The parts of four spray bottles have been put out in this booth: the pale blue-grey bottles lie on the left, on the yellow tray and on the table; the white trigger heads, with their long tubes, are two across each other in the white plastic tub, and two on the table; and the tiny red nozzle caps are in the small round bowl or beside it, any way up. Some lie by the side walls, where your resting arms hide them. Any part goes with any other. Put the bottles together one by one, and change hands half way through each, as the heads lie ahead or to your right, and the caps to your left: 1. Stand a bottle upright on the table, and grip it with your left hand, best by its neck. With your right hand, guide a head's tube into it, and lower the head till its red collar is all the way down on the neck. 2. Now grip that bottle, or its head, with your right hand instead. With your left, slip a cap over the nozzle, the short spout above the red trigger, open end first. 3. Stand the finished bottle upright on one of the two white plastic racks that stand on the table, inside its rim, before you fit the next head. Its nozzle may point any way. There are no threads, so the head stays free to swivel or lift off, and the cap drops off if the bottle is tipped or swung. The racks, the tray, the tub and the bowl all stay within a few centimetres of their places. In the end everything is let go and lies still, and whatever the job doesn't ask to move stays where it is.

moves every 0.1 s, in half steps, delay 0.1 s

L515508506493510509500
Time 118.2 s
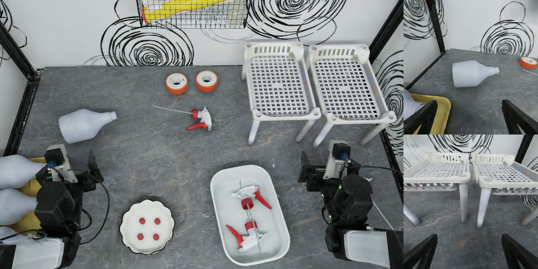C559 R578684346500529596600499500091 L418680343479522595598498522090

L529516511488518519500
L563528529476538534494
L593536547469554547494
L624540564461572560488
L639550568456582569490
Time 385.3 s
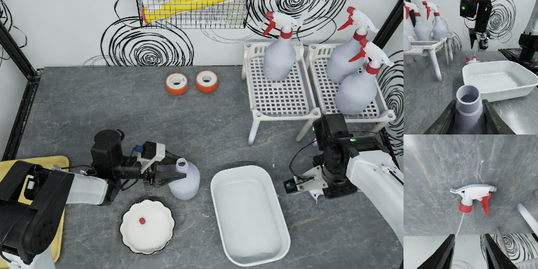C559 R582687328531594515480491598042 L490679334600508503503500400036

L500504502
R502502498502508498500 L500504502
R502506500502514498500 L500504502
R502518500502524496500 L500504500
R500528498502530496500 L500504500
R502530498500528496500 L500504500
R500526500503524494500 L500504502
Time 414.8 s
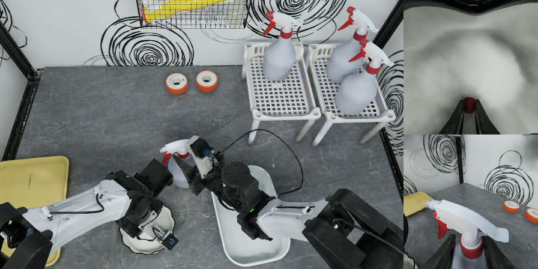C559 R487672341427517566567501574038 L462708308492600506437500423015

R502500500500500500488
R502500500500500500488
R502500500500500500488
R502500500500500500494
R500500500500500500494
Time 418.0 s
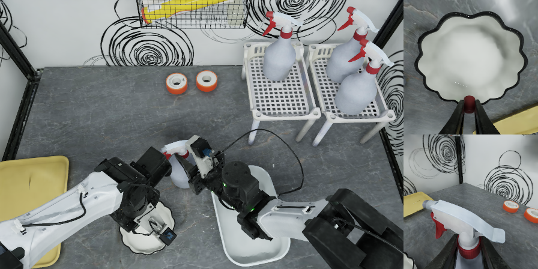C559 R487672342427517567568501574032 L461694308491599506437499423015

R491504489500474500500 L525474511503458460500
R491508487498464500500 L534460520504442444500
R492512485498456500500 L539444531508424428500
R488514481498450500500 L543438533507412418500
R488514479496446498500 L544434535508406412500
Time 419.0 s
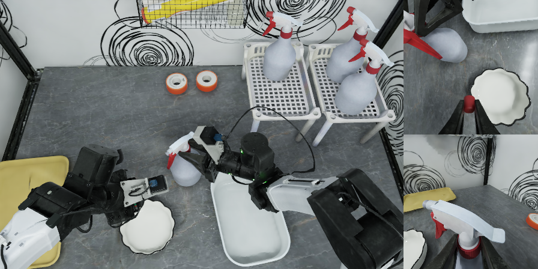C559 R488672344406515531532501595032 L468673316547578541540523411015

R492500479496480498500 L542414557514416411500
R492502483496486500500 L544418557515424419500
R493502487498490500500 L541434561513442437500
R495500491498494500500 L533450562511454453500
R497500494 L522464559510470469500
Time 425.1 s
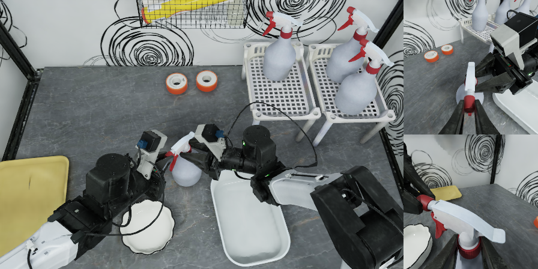C559 R489672343405517526527503596032 L481661334554538575582497443015

R493498489 L502488502535498476500
R493498491 L502484502537498476500
R493498491 L502484500535498476500
R495498491 L502482500533498478500
R497498494 L500490498528498481500
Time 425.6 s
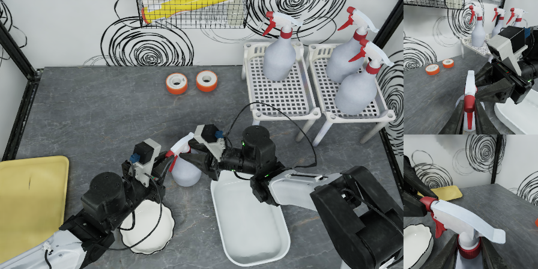C559 R488673342405517525526503597032 L482661334557516580582497443015

L498498498522498484500
L498498496515500490500
R498498496 L498498496509500493500
R496498496 L497498494506500497500
R498498496 L497498494
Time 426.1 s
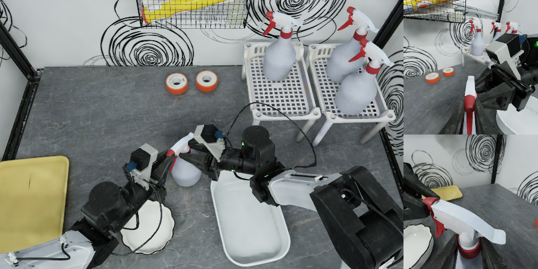C559 R488672343405517526526503596032 L482661335558506582582496443015

R498498496 L497500494
R498500496 L497500494
L498500496
hold
hold
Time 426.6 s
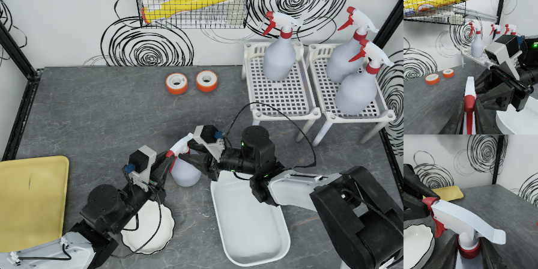C559 R488672342404516524525503597032 L482661334558504582582496442015

hold
L500500500500500500520
L500500500500500500520
R504502504 L500500500500500500513
R515504526500512498500
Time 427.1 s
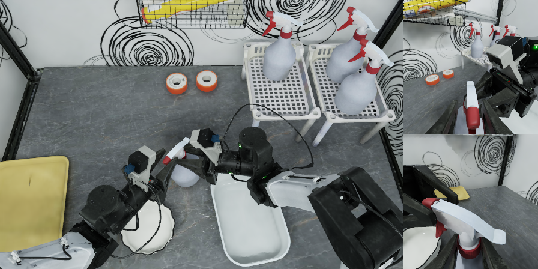C559 R485672338403515517518502598032 L482660334558503582582496442034

R519504530498514498500
R517504528498514498500
R517504528498512498500 L498508496496500502500
R511504523496508500500 L495512491494500503500
R508504517496504500500 L484508478491500505500
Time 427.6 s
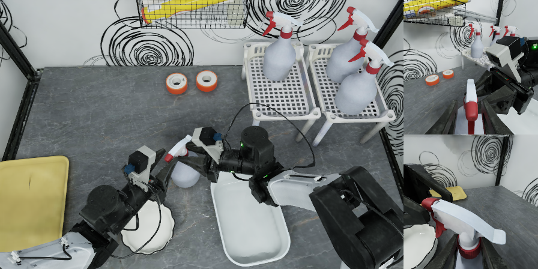C559 R487672341404516522522502597032 L482660334558504581582496442034

R506504515 L476504465491500507500
R505506511 L470472458494500503500
R503508506 L470454460
R500510502494500497500 L481472474494500503500
R500510502494500497521 L488472485493500505500
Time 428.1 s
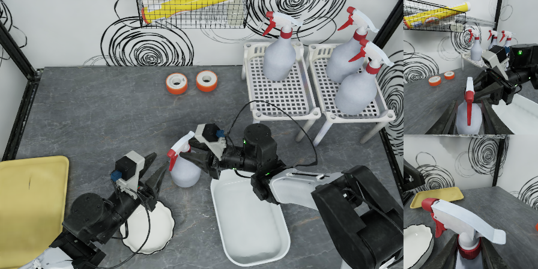C559 R488671343404515523524501597032 L477651327558501581581496442034

R500510502494500497521 L494470495493500505500
R500508502494500499513 L496460498
R503506494496494502500 L496454498
R508506487498486502500 L498468498498500502500
R520512484500476504505 L498486500
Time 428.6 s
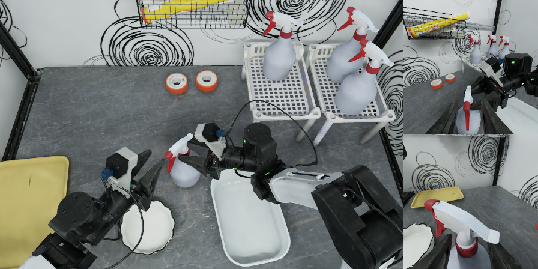C559 R489671342403515521521503598052 L477645326558503581581496442034

R526516485501470506505 L498490500
R520516486501474506500 L498490500
R510514485503472506500 L498488500
R502508486505472509500 L498484500
R499508490507474509500 L498484500
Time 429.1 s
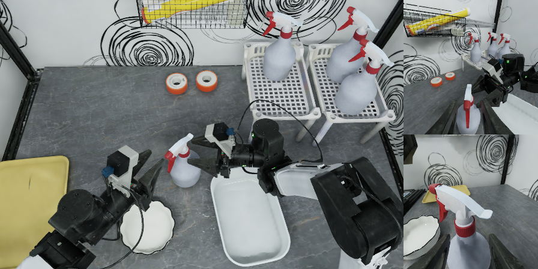C559 R492675342401513508509505599055 L477645326558505581581496442034

R505512494505476507500 L498488500
R503510490506480505500 L498496500
R501508494506482505505
R499512494504482504505
R498512496504486504500
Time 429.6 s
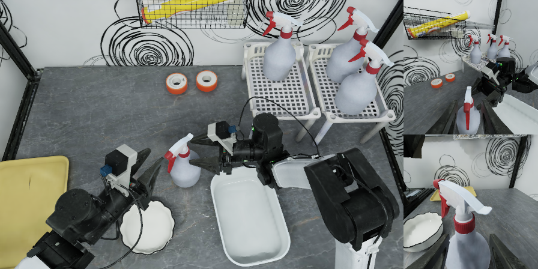C559 R493676343400510498499504600059 L476644326558504581581496442034

R501510494502490502500
R501504490502494502500
R501502492504496502500
R501502494
R501504494
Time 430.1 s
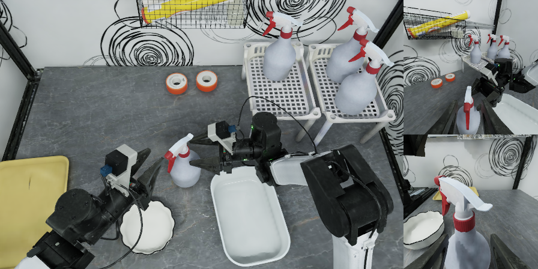C559 R493677343400508496496502600059 L476644326558504581581496442034

R501506494
R500506496
R500506496
R500504496
R500504498
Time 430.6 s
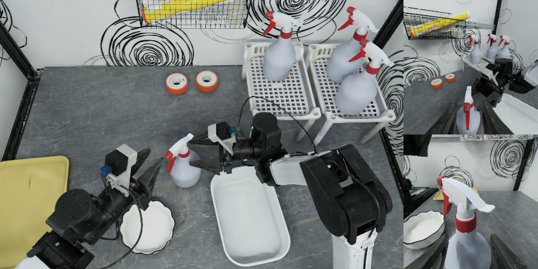C559 R493677343400508495495502600059 L476644326558504581581496442034

R500504498
R500506498
R500506498
R500504498
hold
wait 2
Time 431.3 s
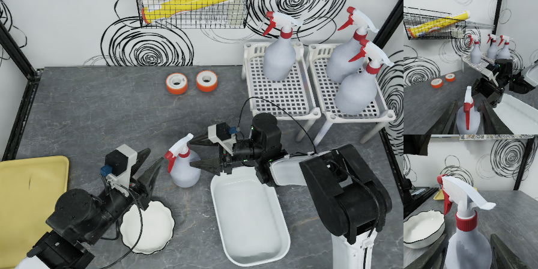C559 R493678343400508495495502600059 L476644326558504581581496442034

R496500500
R494500499
R482502498
R474502497
R466502496500500500495
R460498496500500500495
R468494502
R475488509
R485486512504504502500
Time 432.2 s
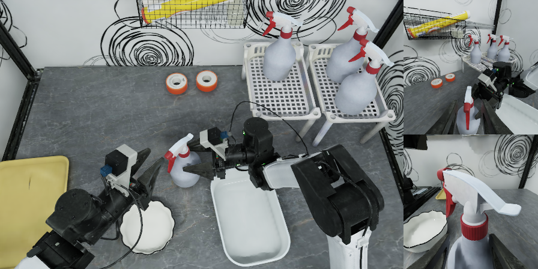C559 R488680340401509493493504600056 L476644326558504581581496442034

R488484513504504502500
R489486511
R489486511
R489486511504502502494
R491488509504502502494
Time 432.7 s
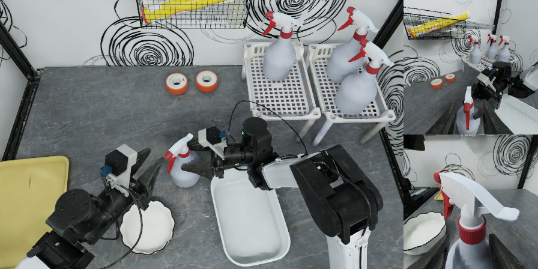C559 R487679341401509494494504600053 L476644326558504581581496442034

R495492506502502500488
R498498504502502500488
R500500502500500500488
R500498500500500500488
R500500500500500500488
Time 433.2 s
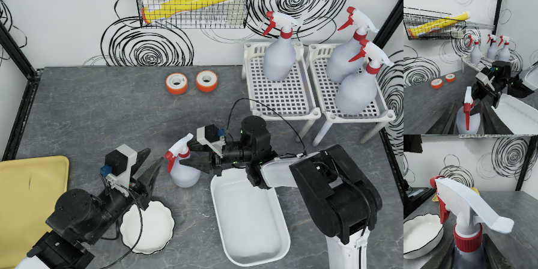C559 R486678342400508495495503600035 L476644326558504581581496442034

R500500500500500500488
R500500498500500500488
R500500498500500500494
R500500498500500500494
R500496500498500498494
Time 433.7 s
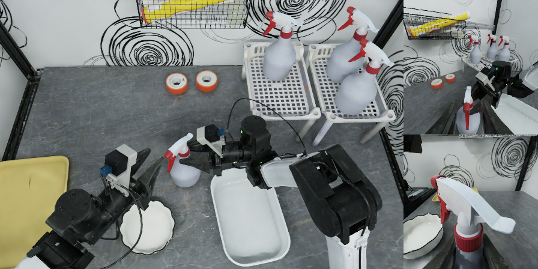C559 R486678342400508495495503600034 L476644326558504581581496442034

R500490500496500498504
R505468507496506498500
R511444513494512497500
R529406531496524498500
R545374547500534498500
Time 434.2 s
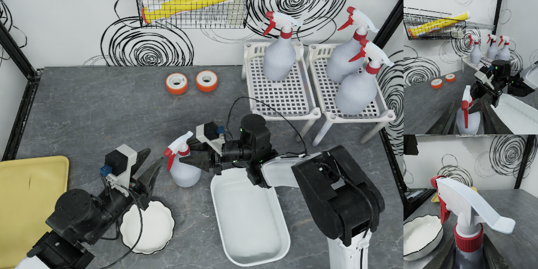C559 R487675343401510498499506600034 L476644326558504581581496442034

R562358561502544498500
R574360573500552498500
R578370577496556498500
R576374577494558497500
R578370577496560500500
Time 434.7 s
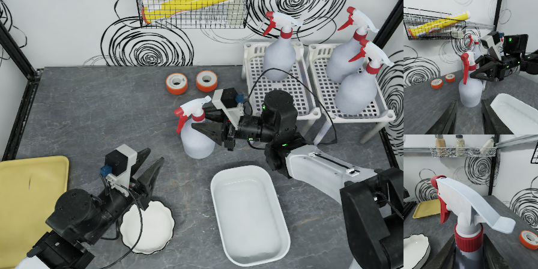C559 R498649356404510528528503596034 L476644326558504581581496442034

R580366577498560500500
R592366573500564500500
R603370568502566500500
R624404546502572500500
R640434530504574502500
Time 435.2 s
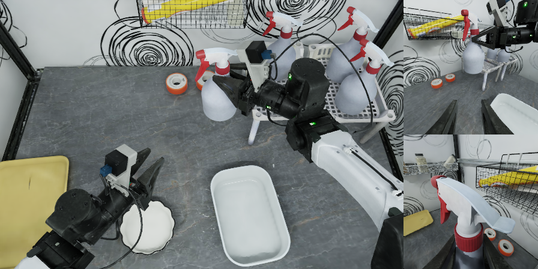C559 R513626370421510561561502579034 L476644326558504581581496442034

R658474510502580502500
R669506497500582502500
R672520493500582500500
R672514491504580500500
R648504511510570501500
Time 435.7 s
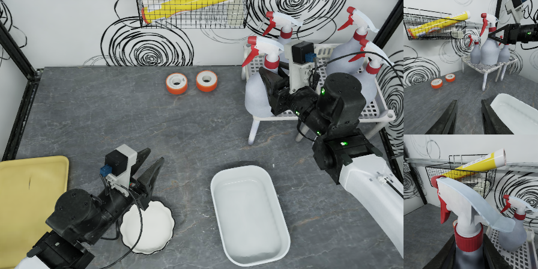C559 R544631370462515591592502538034 L476644326558504581581496442034

R624498526512560501500
R578492561516542502500
R544500588514528502500
R522512593512516501500
R513502582518510504500
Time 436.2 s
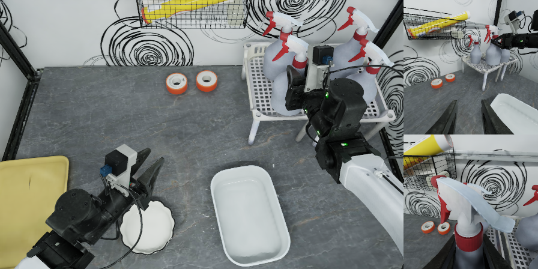C559 R554640382481517597598500519034 L476644326558504581581496442034

R512498550520506504500
R513502530522506504500
R515504514520504502500
R515512506516504502500
R514516500512504501500
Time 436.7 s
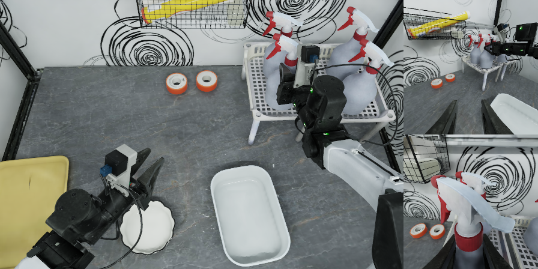C559 R553648389482514597598501518034 L476644326558504581581496442034

R514514500510504501500
R514506498508504501500
R514508498506504501500
R514506498
R514506498
